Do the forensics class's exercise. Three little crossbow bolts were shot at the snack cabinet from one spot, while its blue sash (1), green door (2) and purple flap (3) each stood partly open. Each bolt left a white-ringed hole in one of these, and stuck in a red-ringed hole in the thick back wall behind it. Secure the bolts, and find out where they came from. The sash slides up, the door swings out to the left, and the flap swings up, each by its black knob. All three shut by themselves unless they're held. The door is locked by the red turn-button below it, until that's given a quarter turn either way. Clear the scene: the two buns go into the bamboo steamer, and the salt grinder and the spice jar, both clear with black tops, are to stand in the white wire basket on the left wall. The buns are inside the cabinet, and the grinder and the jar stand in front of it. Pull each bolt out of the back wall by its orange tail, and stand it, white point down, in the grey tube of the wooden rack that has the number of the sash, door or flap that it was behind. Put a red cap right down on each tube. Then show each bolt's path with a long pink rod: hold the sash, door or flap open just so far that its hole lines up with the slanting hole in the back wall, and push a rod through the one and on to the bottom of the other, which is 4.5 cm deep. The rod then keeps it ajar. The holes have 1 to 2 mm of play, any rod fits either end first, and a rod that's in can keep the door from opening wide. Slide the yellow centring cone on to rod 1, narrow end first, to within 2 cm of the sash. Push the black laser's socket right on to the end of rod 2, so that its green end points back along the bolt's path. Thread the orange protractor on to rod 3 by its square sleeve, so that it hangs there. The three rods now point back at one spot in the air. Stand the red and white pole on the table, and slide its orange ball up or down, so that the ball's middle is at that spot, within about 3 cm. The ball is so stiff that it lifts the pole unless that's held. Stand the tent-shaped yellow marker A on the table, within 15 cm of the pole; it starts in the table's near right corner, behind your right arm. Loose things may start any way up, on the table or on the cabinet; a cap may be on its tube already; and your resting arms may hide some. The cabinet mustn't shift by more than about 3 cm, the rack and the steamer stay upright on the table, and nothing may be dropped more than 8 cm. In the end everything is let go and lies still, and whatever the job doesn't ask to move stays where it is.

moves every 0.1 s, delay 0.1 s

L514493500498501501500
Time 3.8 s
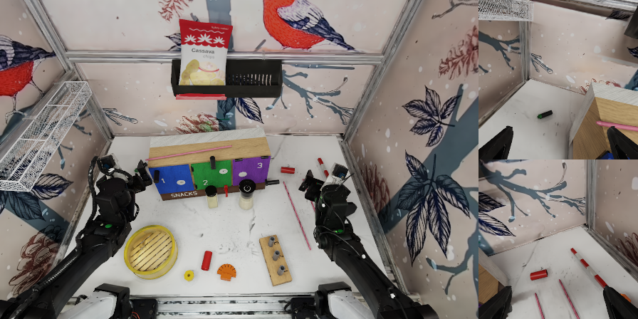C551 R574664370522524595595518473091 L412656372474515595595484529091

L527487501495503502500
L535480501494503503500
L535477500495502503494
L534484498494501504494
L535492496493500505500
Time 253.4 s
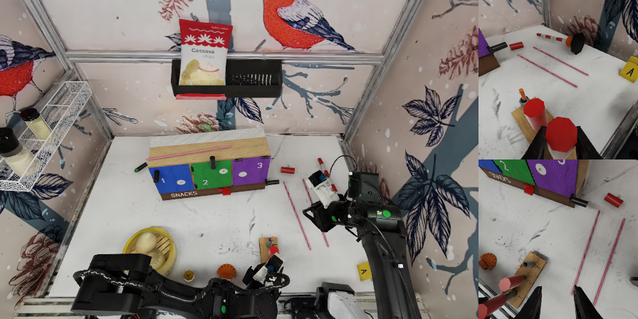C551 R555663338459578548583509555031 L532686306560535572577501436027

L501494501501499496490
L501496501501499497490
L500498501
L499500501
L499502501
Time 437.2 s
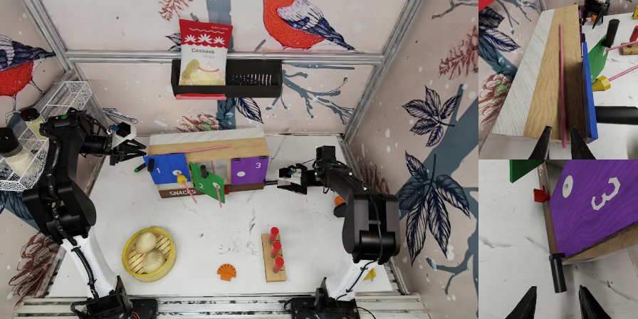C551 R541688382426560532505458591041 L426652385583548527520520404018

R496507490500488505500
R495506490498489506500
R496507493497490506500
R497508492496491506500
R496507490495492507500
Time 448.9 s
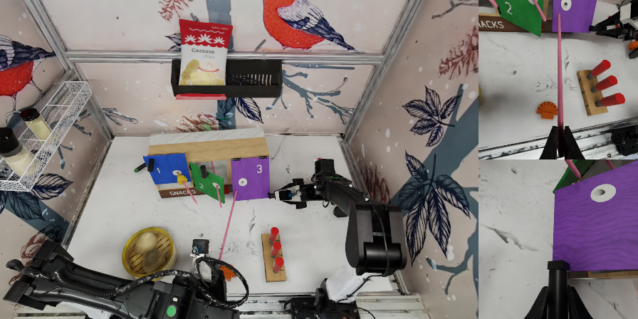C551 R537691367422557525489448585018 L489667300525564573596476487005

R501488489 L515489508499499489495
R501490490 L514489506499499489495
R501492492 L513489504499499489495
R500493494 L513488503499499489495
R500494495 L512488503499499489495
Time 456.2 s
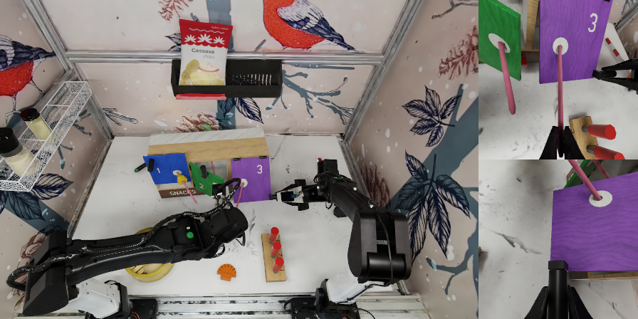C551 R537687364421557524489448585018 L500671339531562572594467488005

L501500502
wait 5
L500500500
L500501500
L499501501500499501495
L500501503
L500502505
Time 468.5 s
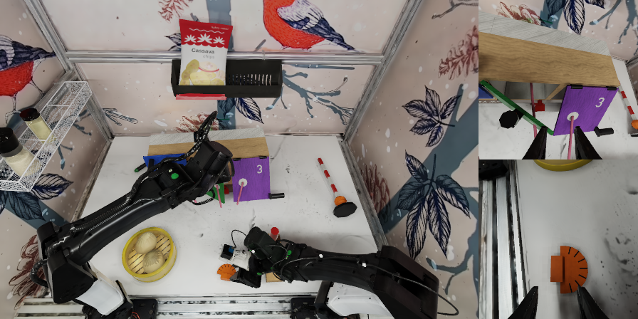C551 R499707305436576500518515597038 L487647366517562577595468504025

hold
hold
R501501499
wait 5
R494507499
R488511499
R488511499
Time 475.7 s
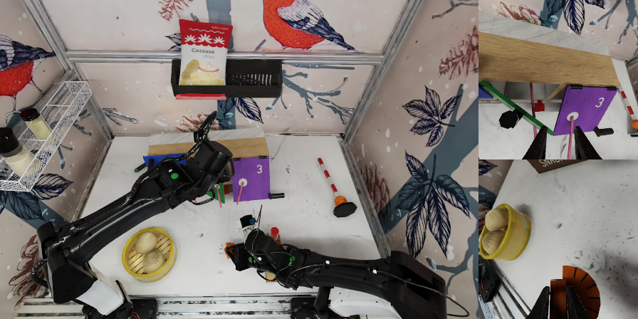C551 R496696321433562541574556538016 L487647367517562577595468504025

R492450523497523533490
R493450523497523534490
R494449522497523534490
R495449522497522535490
R497449521497522536490
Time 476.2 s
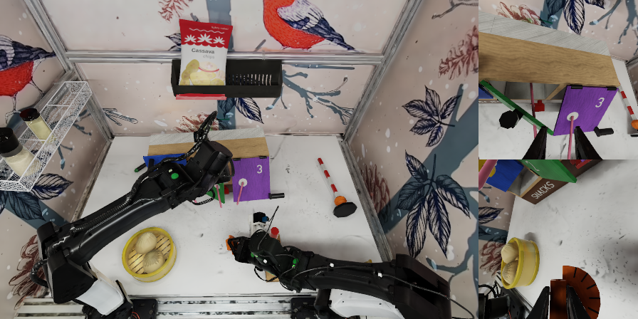C551 R498692325434554553568572511016 L487647367517562577595468504025

R498450520497521536490 L505504486495503501505
R499449519498520536490 L510508472490505502505
R496452516500515531490 L509509472490505502500
R497452515501514531490 L513514464486507503506
R498452514501515532490 L512519459483507505506
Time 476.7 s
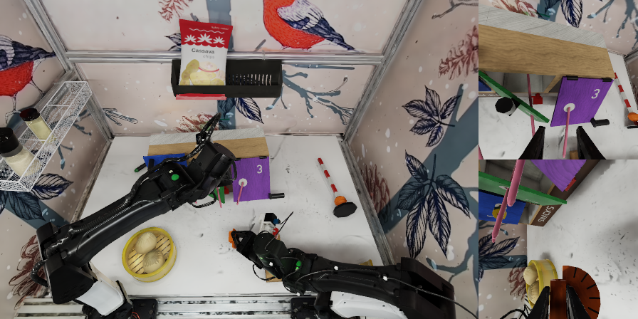C551 R500687329437545563551585491016 L489646362519565574595469503031

R498454512502513530490 L510518462485506505500
R499454516502512530490 L509519459484506506500
R500455519502511529490 L505519459484506506500
R501456520502511528490 L506518461484505506500
R499457518504509524490 L503515469487504505500
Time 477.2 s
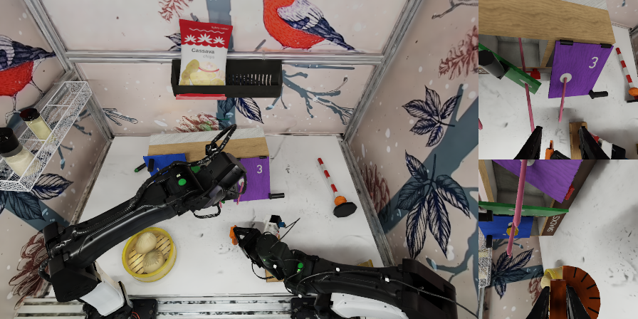C551 R502684331438539569535592480016 L494650350521575562596472500035

R498460517506506521490 L501514473488503505500
R498462518507504518490 L499513475489503505500
R498464519507503517490 L501511475490503505500
R495467516507501515490 L501510476491503505500
R493467512507500515490 L500510479492503504500
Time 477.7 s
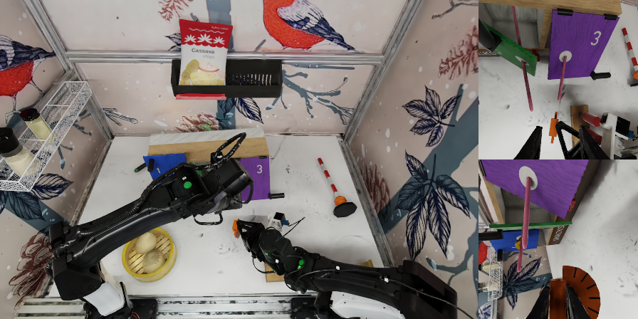C551 R504683335441536573527593476016 L496652342521582554597475500035

R492466511507499515490 L499510480492502504500
R492465511508500515490 L498509481492502504500
R493465512508500514490 L499509481493502504500
R492465512508500514490 L499509482493503504500
R493464511508500514490 L498508485494502504500
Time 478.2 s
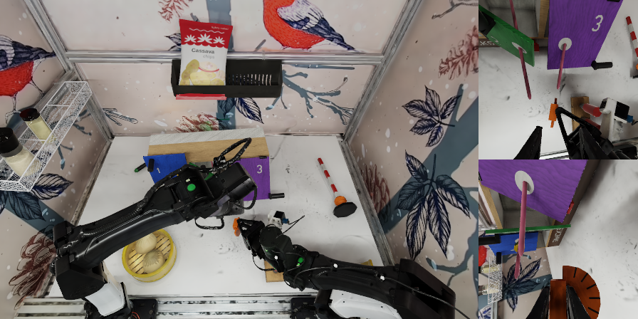C551 R504684337441536572527593475016 L497654338520584550597477499035

R492464509509499514490 L498507488495502503500
R491462508509499515490 L498506490496501503500
R491462508509499514490 L497505491496501503500
R492463508509500514490 L497505491496502503500
R492464508509500514490 L497505491496502503500
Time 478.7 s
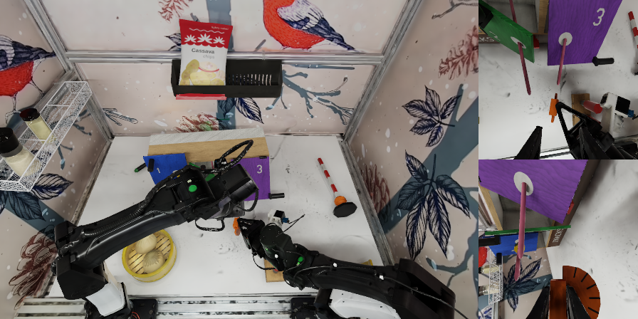C551 R504684337441536572526593475016 L497654337520586548598478500035

R493465508509500513490 L498505492497501502500
R493469506508500511490 L499504495
R494473505507500509490 L499502497
R495478503505500508490
R496482503504500506490
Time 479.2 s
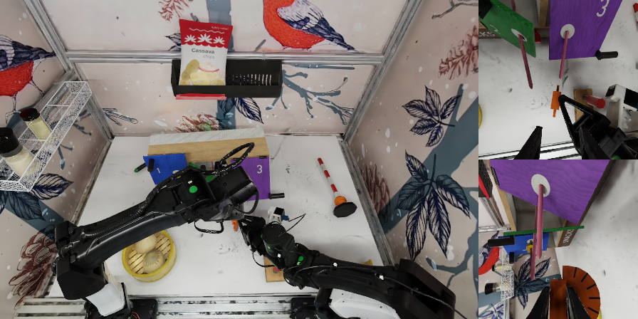C551 R503678339438528574518596479016 L497655335519587545598480499035

R497486502503500504490
R498491501502500503490
R499496500
hold
R501502500
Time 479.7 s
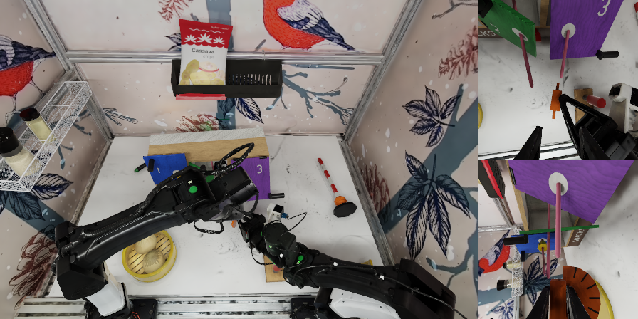C551 R502674340437523574514597482016 L496655335518587545598480499035

R501502499
R501502499
R501502499
R500503499
R500503500
R500504500
R500503500
R501504500
R502504500499501499490
R502504501
R503505501498501500490
R504505505
R504506507
R504506508
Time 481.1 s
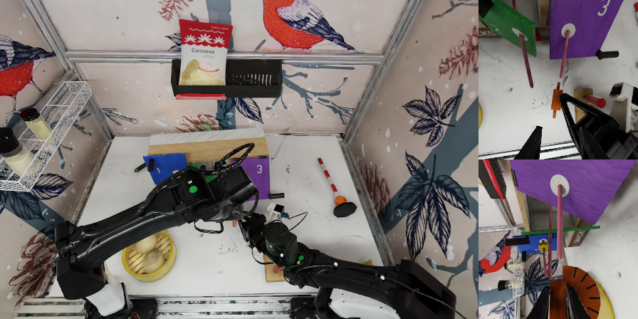C551 R503674341438522575514597482016 L496655335518587545598480499035

R502505508
R501502508
R500499508
R499497505
R498495503
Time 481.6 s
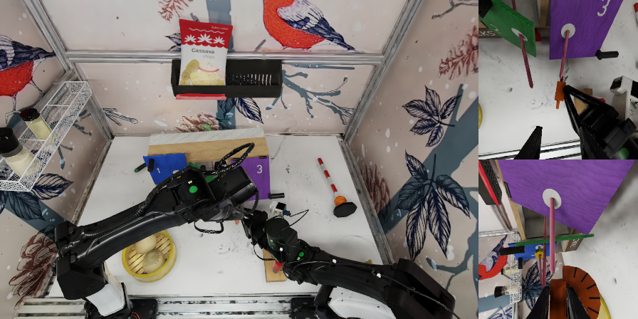C551 R504677344439525575515597480016 L497655335519587545598480499035

R497494502
R497494502
R498494503
R498494503
R498495503
R499497502
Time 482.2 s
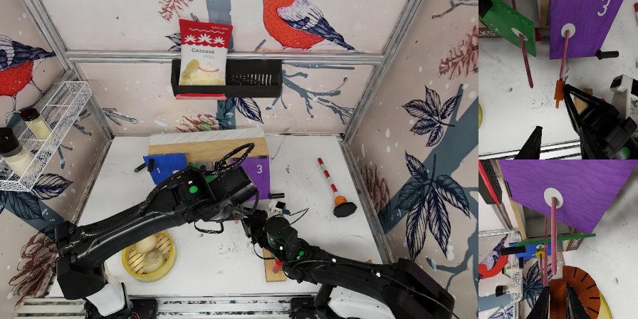C551 R504676344438524575514597480016 L497655335519587545598480499035

hold
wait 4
R499500500
hold
R499499500
R499500502
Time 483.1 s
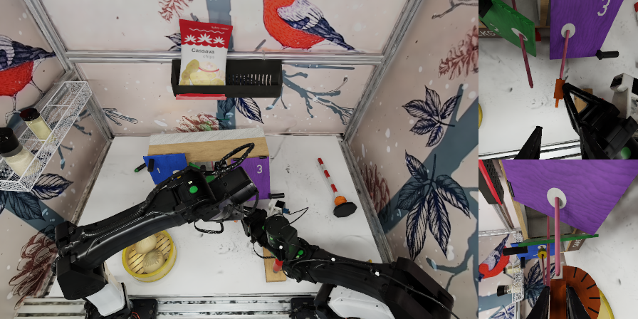C551 R503675344438524575513597481016 L497655335519587545598480499035

R500500503
R500501504
R500500505
R500500505
R501500506
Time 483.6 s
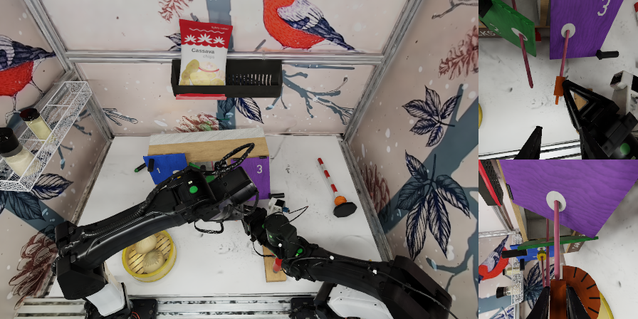C551 R504675346439524575514597480016 L497655335519587545598480499035

R501500505
R501500506
R500500503
hold
hold
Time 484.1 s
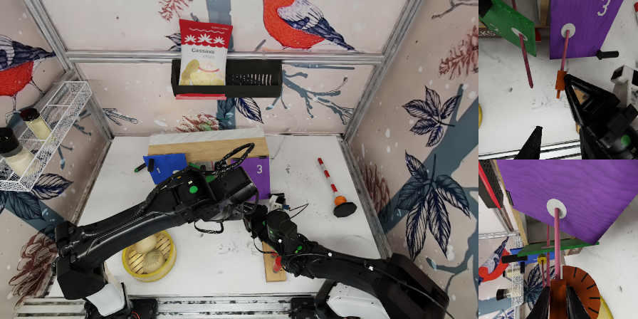C551 R504676348439524575513597480016 L497655335519587545598480499035

hold
R501501506
R502502512
R502502511
R501501510500500500490
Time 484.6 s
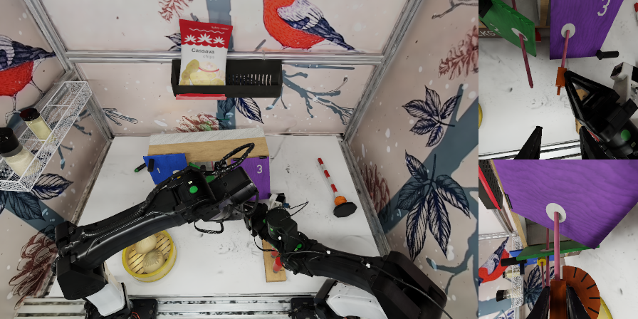C551 R505676350439524575513597480016 L497655335519587545598480499035

R501501509
R502501510
R501500507
R500501505
R501501506
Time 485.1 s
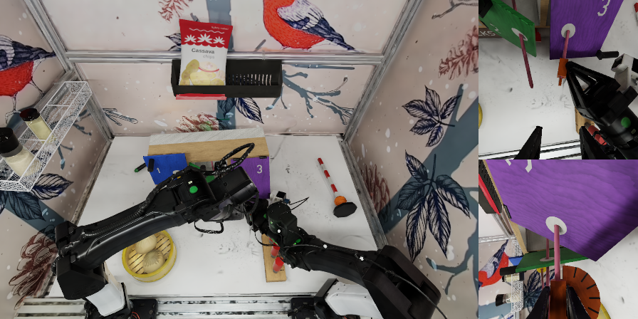C551 R506677354439524575513597480016 L497655335518587545598480499035

R501501508
R501501509
R501501506
R500500503
hold
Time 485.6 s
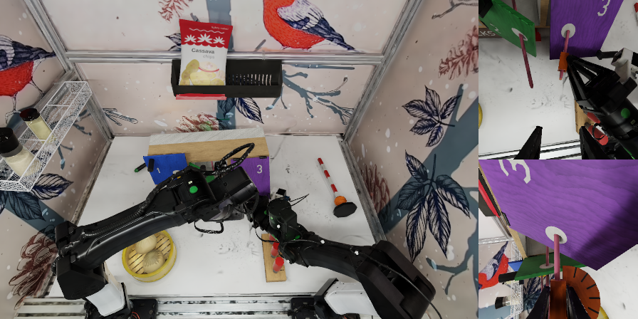C551 R506677357439524575513597480016 L497655335518587545598480499035

hold
hold
R500500500501501500514 L485500500498499499500
R500500500501501500514 L470499499495498498500
R500500500500501500512 L457496498493497497500
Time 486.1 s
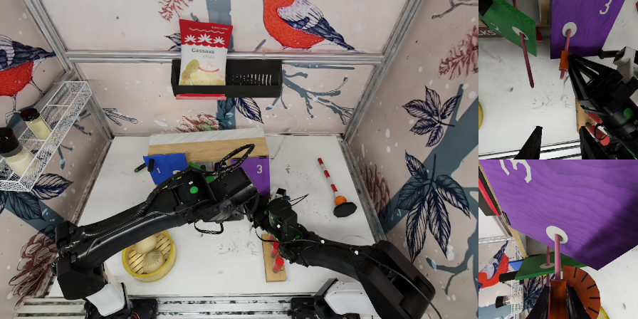C551 R506677357439523575513597480028 L494658335516589544598482501035

L465488498495498495500
R501502500 L465488494494499494500
R501502500 L464493491492500495500
R501502500 L457498490490500496500
R501502500 L466496492492500497500
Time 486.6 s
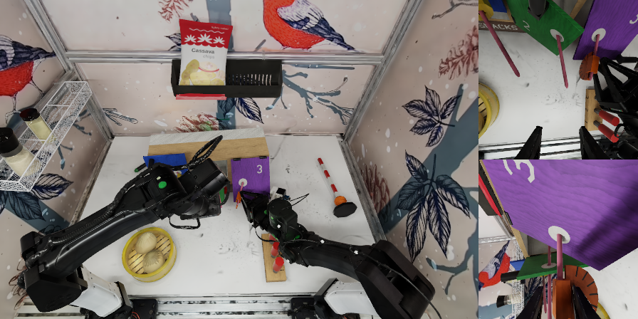C551 R506677357438523575513597481028 L480655336518590540597477508035

R501502500 L467498489492501496500
R501502500 L466501488491502496500
R501502500 L458505488490501496500
L468500489493502496500
R506500497 L470503486493503496500
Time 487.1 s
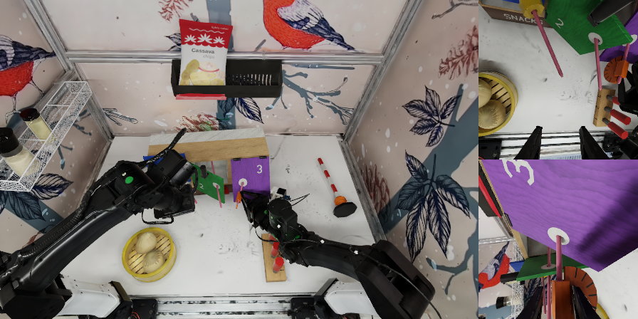C551 R506677358439523576513597480028 L464656335519592534595475517035

R511498494 L470508486493504496500
R516496491 L462513486492503496500
R514499491 L472507487494504497500
R515505489498498498500 L476509488495506496500
R516509487497497497500 L476514490496508496500
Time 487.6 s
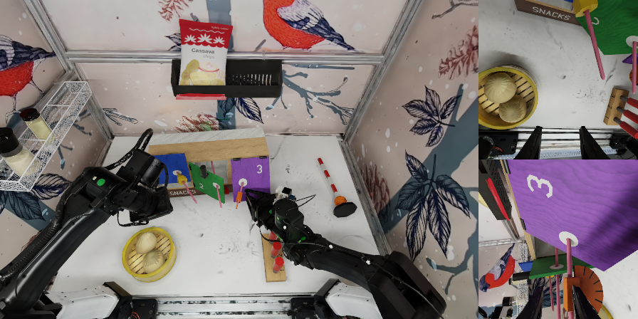C551 R510673357441521578511598482028 L450659333519594528594474521035

R519508485498497497500 L468521491495507496500
R514508486498497498500 L479513494497507495500
R507511489498496497500 L484513498499510494500
R501513492497496497500 L485517502500512493500
R500513493497497497500 L479524505500512493500
